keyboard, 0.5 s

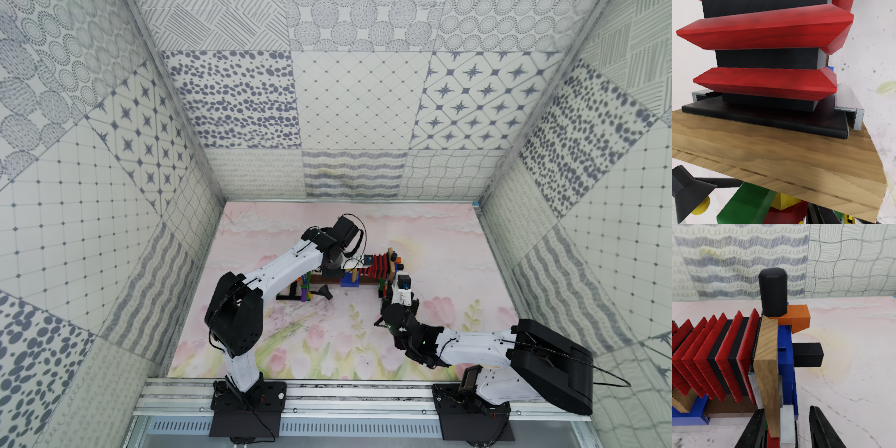R 182 771 374, 3 26 97, 100 0 -3, 30. L 2 767 440, 12 94 33, -2 34 -94, 33. Camera 906, 0 78 62, 100 0 0

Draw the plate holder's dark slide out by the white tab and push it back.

R> x30 L> f1 x33
